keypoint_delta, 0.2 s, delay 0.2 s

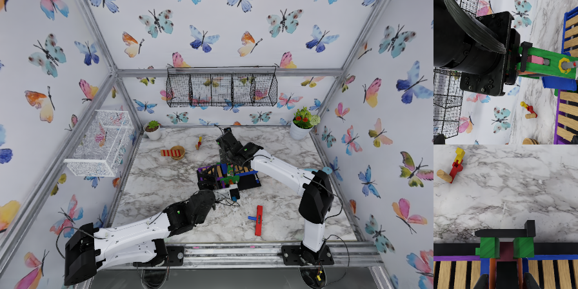R 52 693 511, -13 74 66, 98 0 20, 28. L -2 642 357, 34 23 91, 20 93 -31, 94. Camera 881, 0 78 63, 100 0 0

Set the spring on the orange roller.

R537419458498506493506503498 L500500500501504499499496501
